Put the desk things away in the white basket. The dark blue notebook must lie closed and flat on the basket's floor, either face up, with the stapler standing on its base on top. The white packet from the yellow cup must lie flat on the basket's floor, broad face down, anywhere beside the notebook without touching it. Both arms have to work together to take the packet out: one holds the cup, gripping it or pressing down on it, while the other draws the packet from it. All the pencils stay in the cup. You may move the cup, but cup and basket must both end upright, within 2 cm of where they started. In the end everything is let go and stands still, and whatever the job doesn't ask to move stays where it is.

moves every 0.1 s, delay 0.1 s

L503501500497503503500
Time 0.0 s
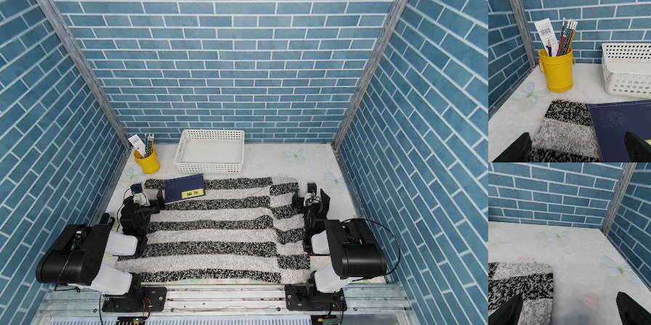C550 R568692373514517598598486489093 L403693371485519597599501515092

L506501501495506506500
L510501502491511510494
L515499504489515513494
L517500505488518515493
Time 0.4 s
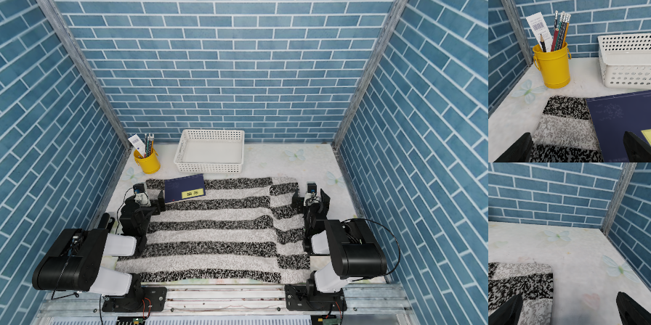C550 R568692373514517598598486489093 L405694371490525596599509508087

L518504504486520516495
L518509502484522517493
L519509502484523516500
L520508501486524515494
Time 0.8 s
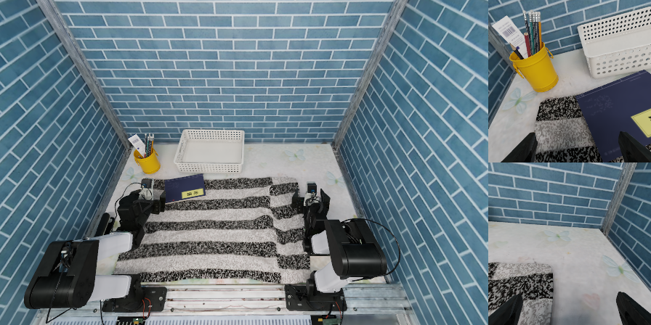C550 R568692373514517598598486489093 L410694372503537593597523488079

L521507500486525515500
L522507499488526514493
L522505499489527513495
L522505499490527511493
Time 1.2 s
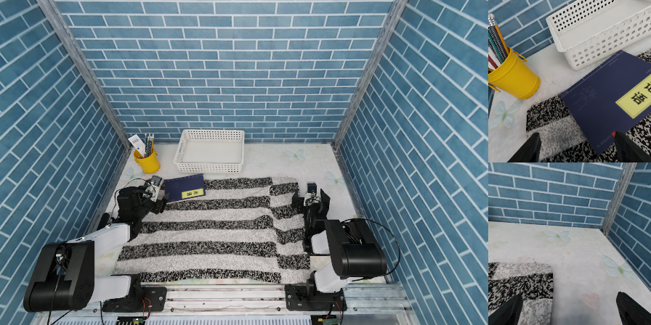C550 R568692373514517598598486489093 L415696373517549586587533464071

L522507499490528510495
L523508498490529508493
L524507497491530507495
L525505497493530505492
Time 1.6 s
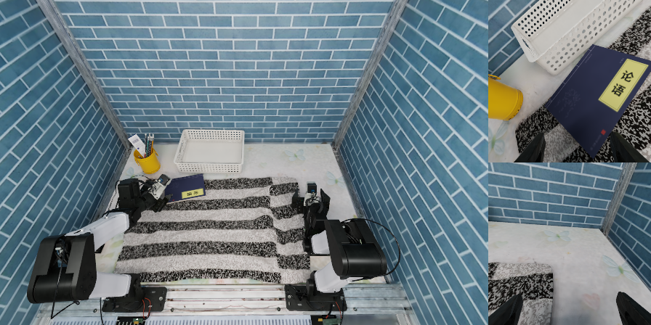C550 R568692373514517598598486489093 L420697374532559574572536440062

L525505496494531504495
L525504496495531502492
L524503496496530500495
L520502494497524499500
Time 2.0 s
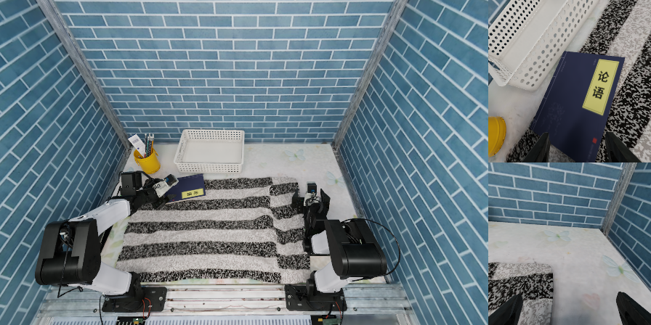C550 R568692373514517598598486489093 L426699375548564560551535421052

L518501493499521497494
L516500493499518496494
L516498496500517495500
L515497498500516495500
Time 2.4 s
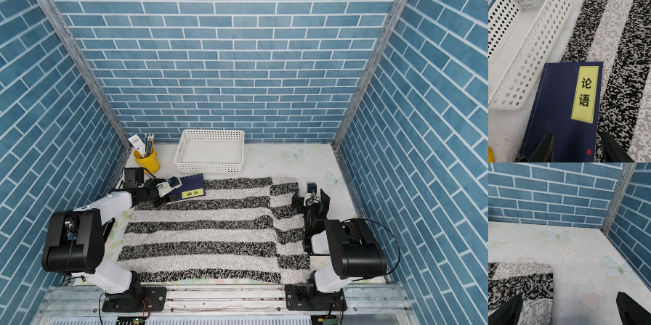C550 R568692373514517598598486489093 L430700374558565550537534413047

L515496498501516495500
L514497498500516494500
L513497497500514495500
L510496496500510495500
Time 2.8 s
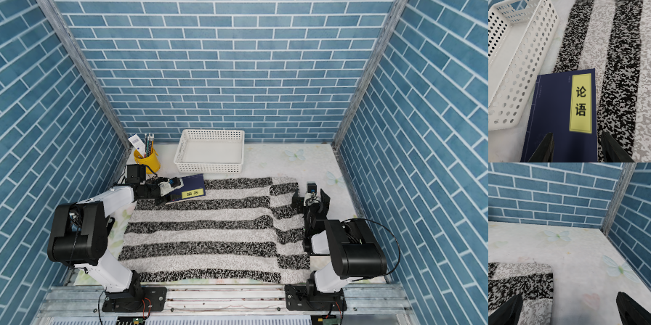C550 R568692373514517598598486489093 L433701375565563542525534409047

L507495495500506496500
L505495496499504496500
L505495497499504496500
L505495497499503496500
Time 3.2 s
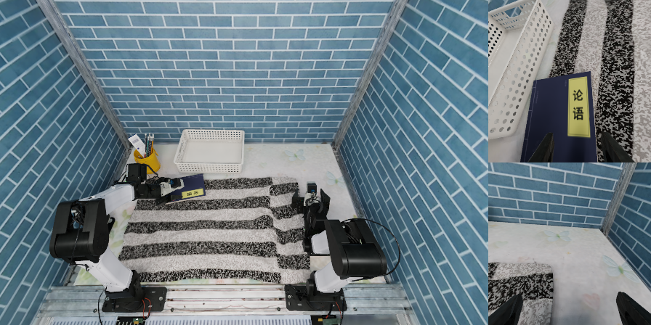C550 R568692373514517598598486489093 L434700374567562540523534409047

L503496498499502497500
L502499498
hold
hold
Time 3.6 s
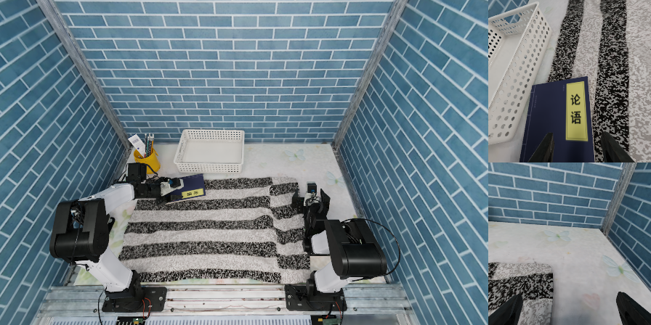C550 R568692373514517598598486489093 L435700374569561538522533408047

hold
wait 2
L501510503500501500500
L504520504
L505528505
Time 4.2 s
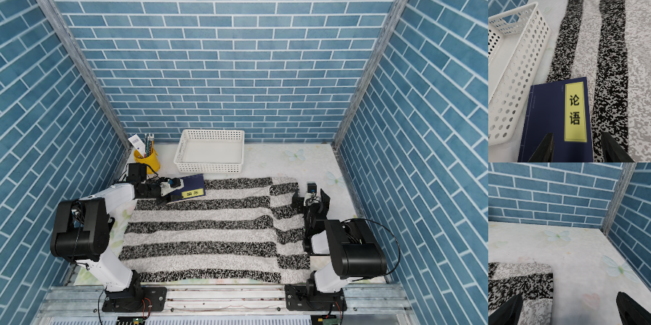C550 R568692373514517598598486489093 L435702374570562537522531407047

L505528505502502500500
L504521502
L504519500
L504516499
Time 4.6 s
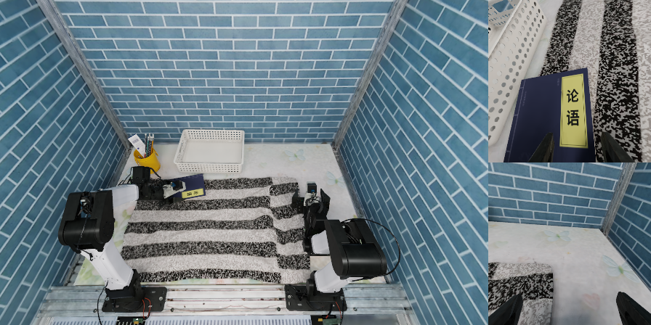C550 R568692373514517598598486489093 L435709376570561537522531408047

L504517498
L504513497
L504509496
L504505496
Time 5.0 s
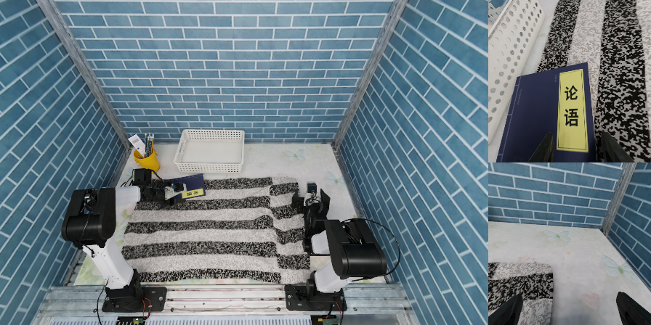C550 R568692373514517598598486489093 L435712377570561538522532408047

L504505495
L504505494
L504505497
L503504501
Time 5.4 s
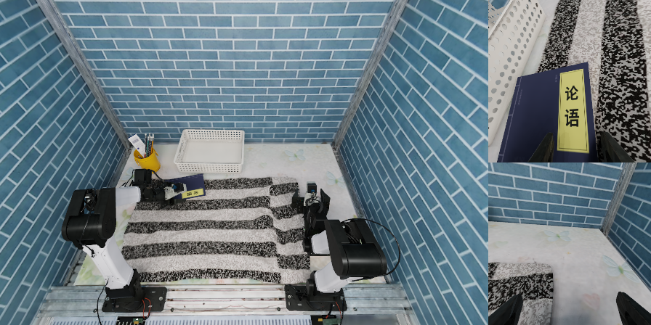C550 R568692373514517598598486489093 L435713376570561538521532408047

L501502504
L500500508
L499497511
L499496512
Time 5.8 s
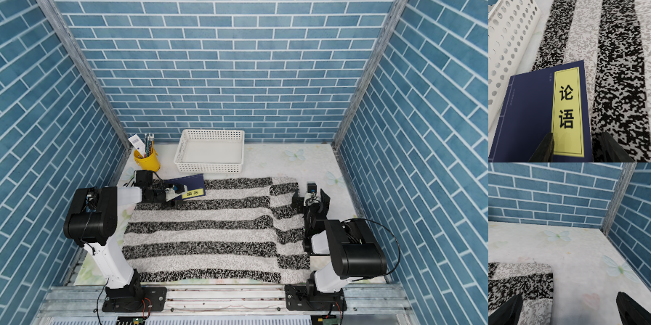C550 R568692373514517598598486489093 L435714377570561537521532407047

L499496508
L499498505
L499497503
L500497503
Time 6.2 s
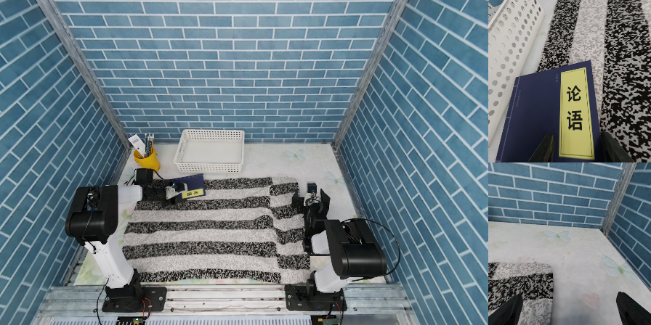C550 R568692373514517598598486489093 L435714378570561537521532408047

L500497503
L499497503
L499498503
L500498502
L500498502
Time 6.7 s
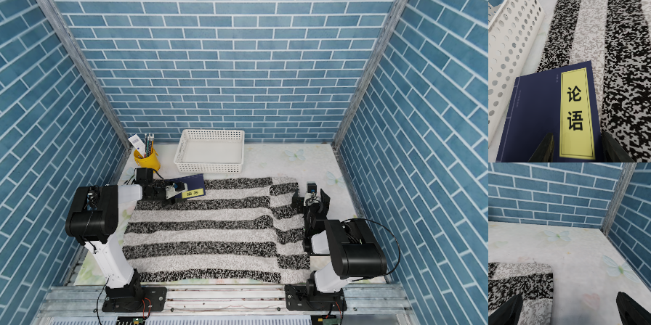C550 R568692373514517598598486489093 L435714379570561536521532407047

L500498502
L499498502
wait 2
L500499502
L500498503
L500497504
L499497503
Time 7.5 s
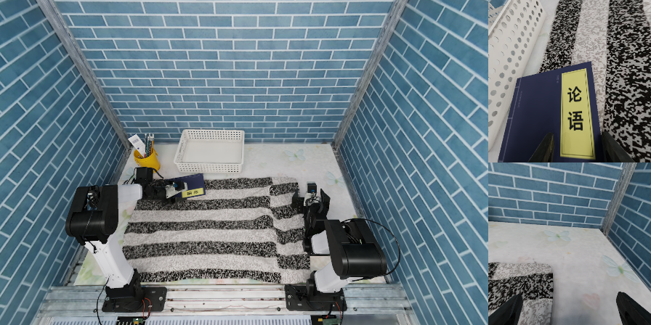C550 R568692373514517598598486489093 L435713380570561537520533408047

L499498502
L499498501
L499498501
L499498502
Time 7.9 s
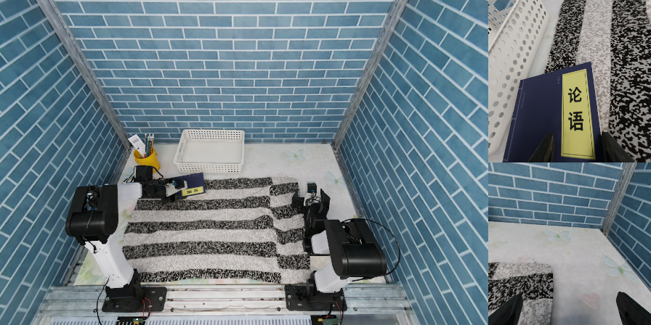C550 R568692373514517598598486489093 L435711381570561537520533408047

L499498502
L499498502
L499498501
L499498501
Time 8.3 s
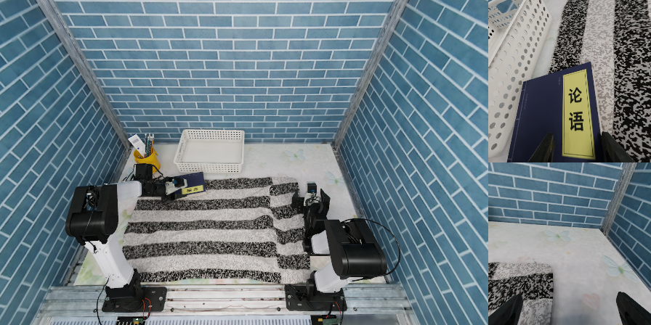C550 R568692373514517598598486489093 L435710382571560537520533408047

L500499497
L500500494
L501501491
L501502489
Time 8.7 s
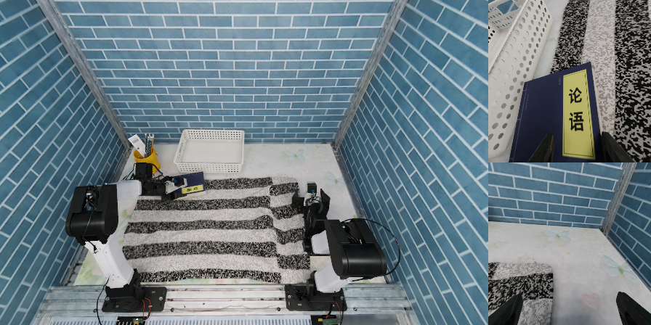C550 R568692373514517598598486489093 L435709382571560537520533408047

L501501489
L500500491
L500497494
L500497494
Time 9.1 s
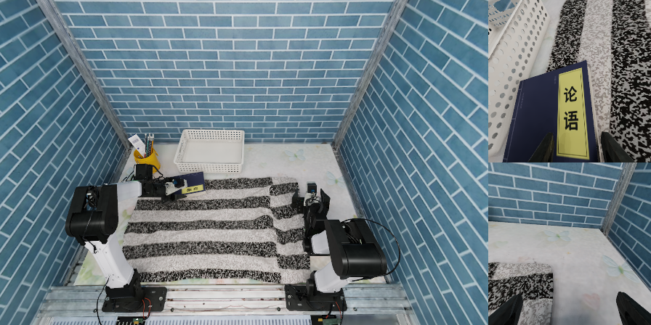C550 R568692373514517598598486489093 L435710381571561536520532407047

L499498494
L499498494
L499498495
L500499497
hold
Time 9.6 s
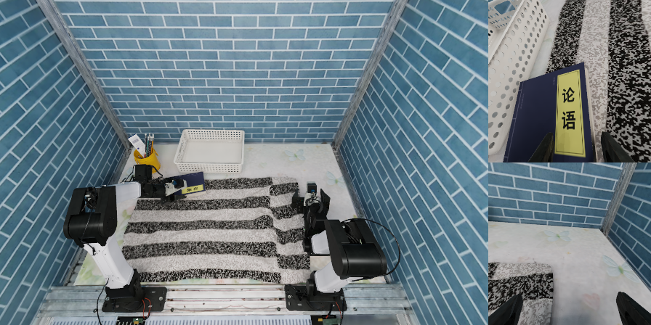C550 R568692373514517598598486489093 L435709380571561537520533408047

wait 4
L500503502
L500505503500501501500
L499507505
L499508507
L498508510
L498507512
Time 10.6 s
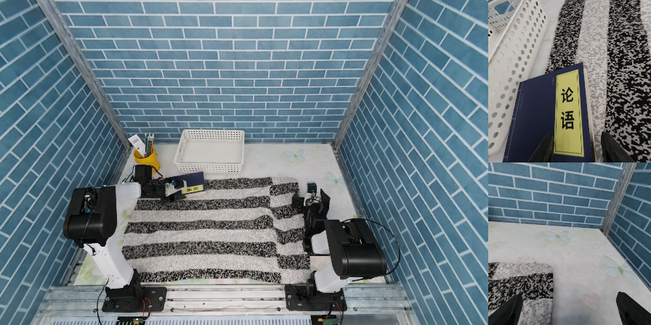C550 R568692373514517598598486489093 L435710380571561537520533408047

L498505512
L498504511
L498503509
L498503508
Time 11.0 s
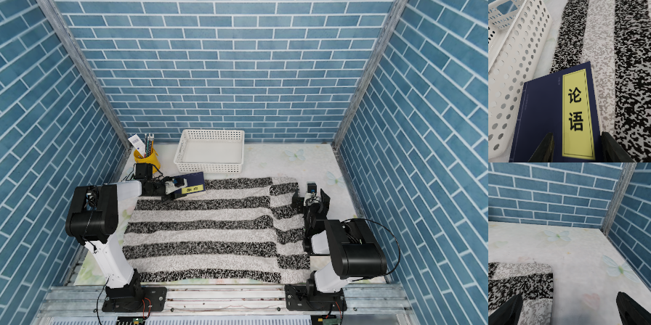C550 R568692373514517598598486489093 L435710382571560537519534408047

L499500507
L499498508
L498492511
L497487514
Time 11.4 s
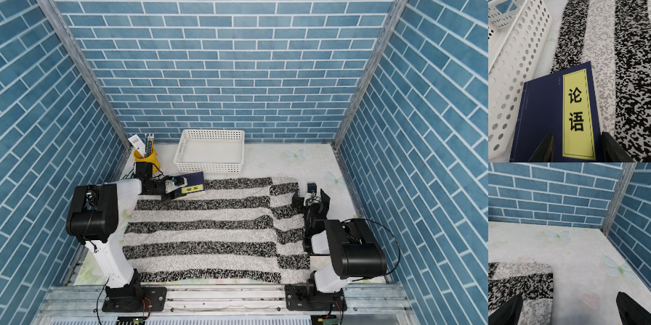C550 R568692373514517598598486489093 L435709382571561536519532407047

L497481516
L496478517
L495474521
L494471524
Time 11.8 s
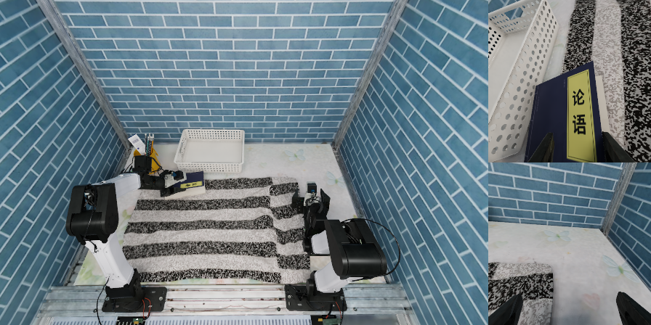C550 R568692373514517598598486489093 L435701387571561536519534408047

L492474528
L490482528496499500500
L489492524493500499500
L488498519492500499500
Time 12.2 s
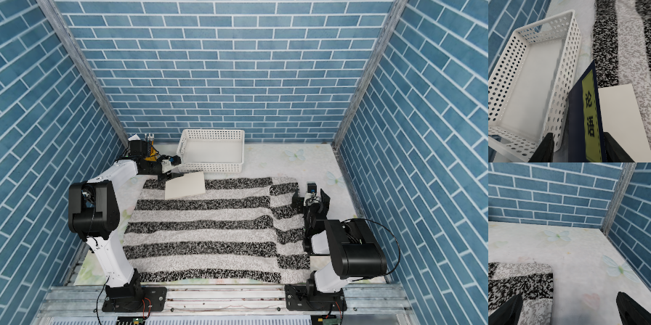C550 R568692373514517598598486489093 L433689398570559540519538410047

L491503509493500499460
L496507501494501499460
L499509497495501499474
L500508499496501499495
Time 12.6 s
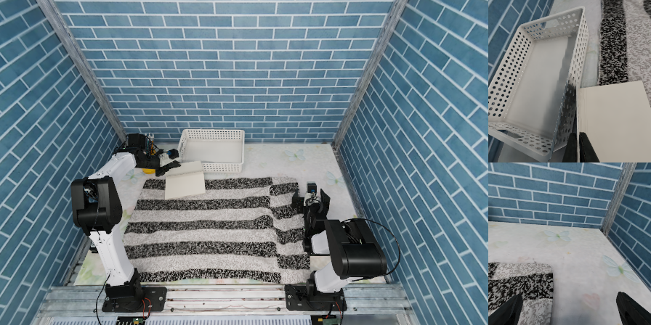C550 R568692373514517598598486489093 L431689400570561538519535408003

L500507502
L499506503
L499506502
L499506502
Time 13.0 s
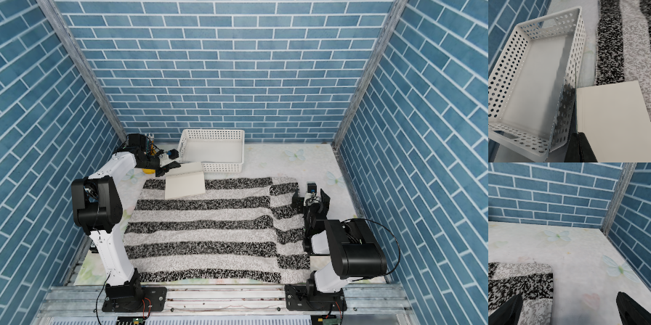C550 R568692373514517598598486489093 L431689400570561537519533408002

L500506501
L500506501
L500505501
L500505501
L500505501
L500505501
L500505501
L501494496498500500498
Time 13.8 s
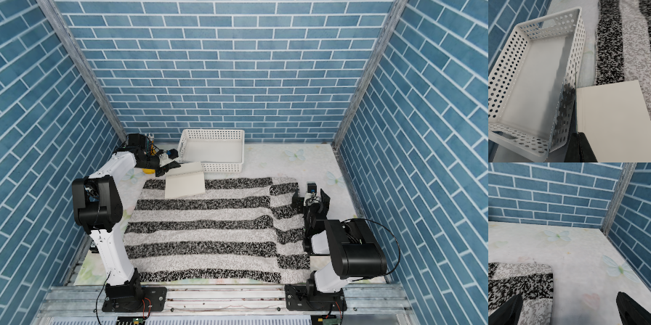C550 R568692373514517598598486489093 L430689401571561536519533408002

L502484492496500500498
L501472490493498499498
L501461487489497498498
L499452486485495496498
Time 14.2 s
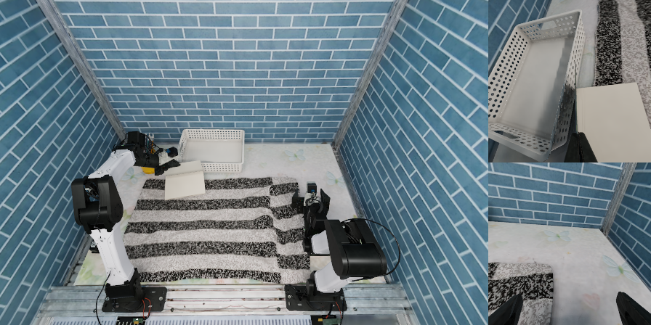C550 R568692373514517598598486489093 L430684400571562534520530407002

L498448484481493495498
L497449478478490494498
L496450472476487493498
L496453467477483492498
